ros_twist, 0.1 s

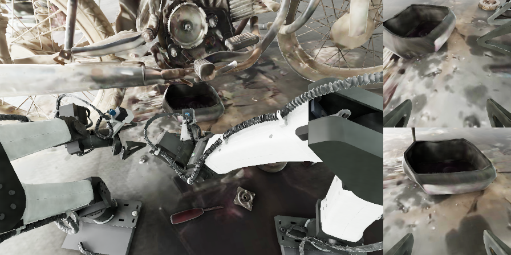R 247 63 89, 87 9 -48, 11 -99 0, 84. L 231 244 95, 52 -69 -50, -82 -57 -5, 93. Camera -76 0 550, 60 11 -79, 11 -99 -5

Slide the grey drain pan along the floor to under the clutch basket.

right_twist: {linear: {x: 0.000, y: 0.000, z: 0.000}, angular: {x: 0.00, y: 0.00, z: 0.00}}
right_gripper: {position: 0.085}
left_twist: {linear: {x: -0.005, y: -0.002, z: -0.005}, angular: {x: 0.00, y: 0.00, z: 0.00}}
left_gripper: {position: 0.094}
